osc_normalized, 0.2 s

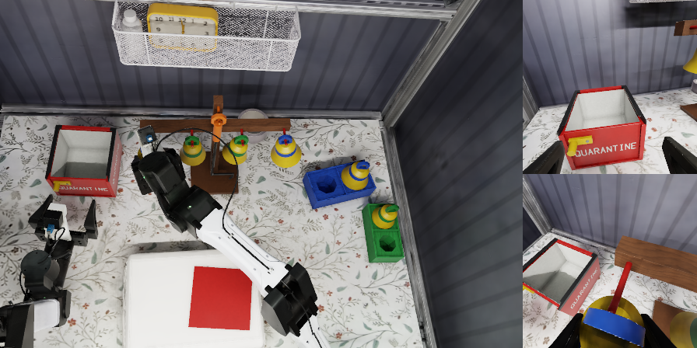R 500 110 233, 80 35 -49, 40 -92 -1, 53. L 415 289 159, 99 -13 0, -13 -99 -7, 92. Camera 2 -2 1205, 42 -13 -90, -6 -99 12

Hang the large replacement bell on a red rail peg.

[0.026, 0.003, -0.023, 0.000, 0.000, 0.000, 0.76, 0.000, 0.000, 0.000, 0.000, 0.000, 0.000, -1.00]
